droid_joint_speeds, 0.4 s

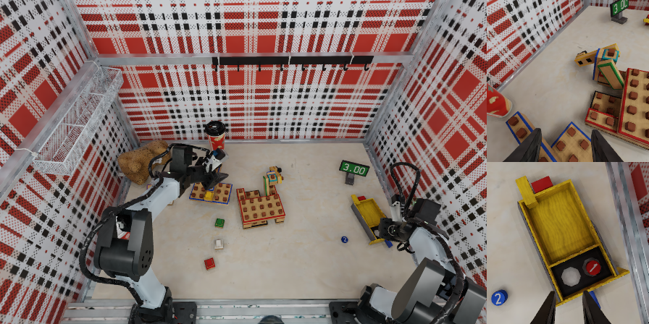R joints -35 70 37 -28 -12 -22, 250 -435 85, 50 -8 -86, -18 -98 -1, 27. L joints -9 97 66 -8 37 37, 434 134 181, 51 -69 -51, -84 -52 -15, 47. Camera -122 57 899, 64 0 -77, -1 -100 -1

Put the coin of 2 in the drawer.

[0.57, 0.15, 0.28, -0.47, 0.16, -0.03, 0.72, 0.00, 0.00, 0.00, 0.00, 0.00, 0.00, 0.48]
